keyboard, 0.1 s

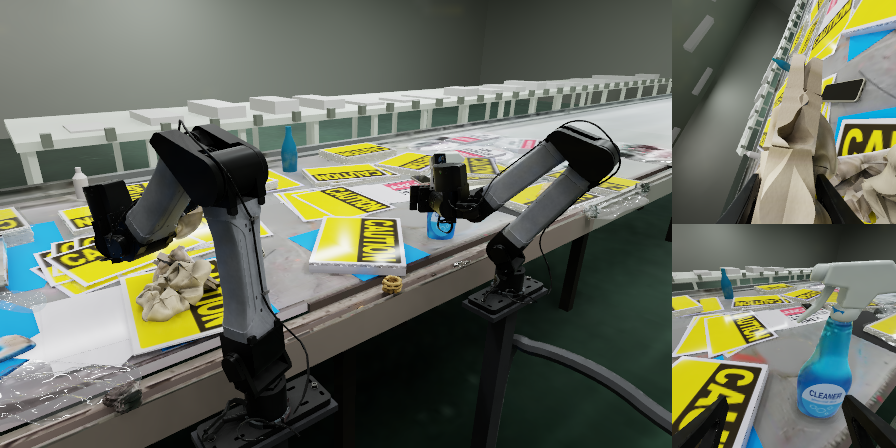R 257 360 1165, -5 12 99, 100 -1 5, 91. L -354 319 875, 13 11 99, 45 88 -15, 44. Camera 534, 0 36 93, 100 0 0

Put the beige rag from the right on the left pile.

R> a1 x1 L> x44
